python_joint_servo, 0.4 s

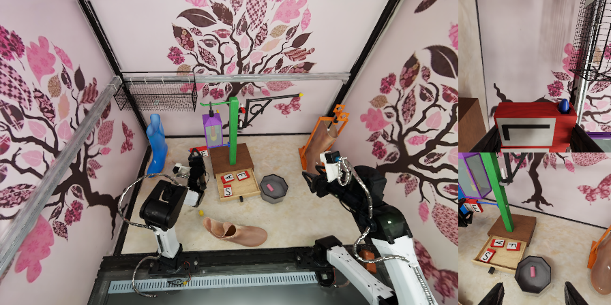R joints 12 38 63 -48 -9 -3, 217 -227 361, 85 35 -39, 38 -93 0, 54. L joints -20 104 36 68 -30 -93, 451 226 188, 99 17 1, -2 5 100, 65. Camera -137 84 911, 64 -3 -77, -4 -100 0
right.servo_j([0.216, 0.659, 1.099, -0.839, -0.158, -0.055])
right.gripper.move(0.054)
left.servo_j([-0.350, 1.815, 0.633, 1.194, -0.522, -1.630])
left.gripper.move(0.065)

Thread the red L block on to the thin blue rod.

left.servo_j([-0.387, 1.831, 0.665, 1.163, -0.560, -1.624])
left.gripper.move(0.025)
